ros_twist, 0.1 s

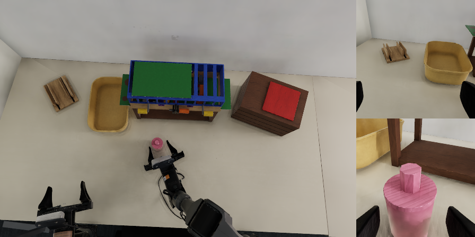R 352 51 30, 87 39 -30, 40 -91 0, 69. L 174 332 189, 95 21 -22, 21 -98 2, 99. Camera 195 -3 1002, 28 -2 -96, 5 -100 3

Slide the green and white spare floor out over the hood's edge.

right_twist: {linear: {x: -0.072, y: -0.036, z: 0.052}, angular: {x: 0.00, y: 0.00, z: 0.00}}
right_gripper: {position: 0.070}
left_twist: {linear: {x: 0.000, y: 0.000, z: 0.000}, angular: {x: 0.00, y: 0.00, z: 0.00}}
left_gripper: {position: 0.099}
